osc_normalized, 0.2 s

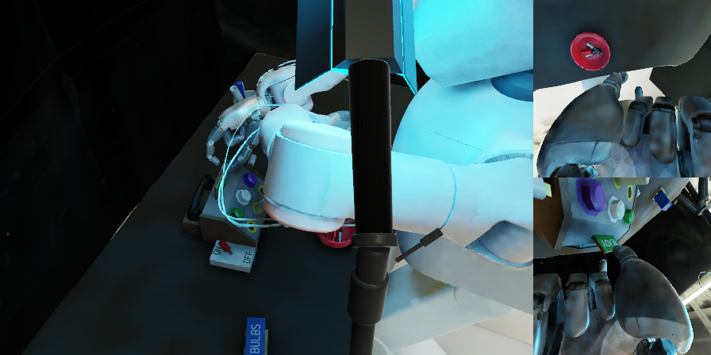R 535 2 140, -3 70 -72, -100 -8 -4, 28, tips -42 -82 197, -37 -115 196, -20 -80 96, 0 -81 91, 19 -87 80. L 268 -50 201, 5 -49 -87, -73 -62 31, 29, tips -43 81 197, -40 119 198, -19 77 100, 2 78 95, 21 84 84. Camera 150 739 984, 25 -63 -73, -93 -36 0

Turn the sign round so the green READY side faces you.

[0.006, -0.093, 0.120, 0.000, 0.000, 0.000, 0.38, 0.000, 0.000, 0.000, 0.000, 0.000, 0.000, 0.000, 0.000, 0.000, 0.000, 0.000, 0.000, 0.000, 0.000, 0.000, 0.000, 0.000, 0.000, 0.000, 0.000, 0.000, 0.35, 0.000, 0.000, 0.000, 0.000, 0.000, 0.000, 0.000, 0.000, 0.000, 0.000, 0.000, 0.000, 0.000, 0.000, 0.000]
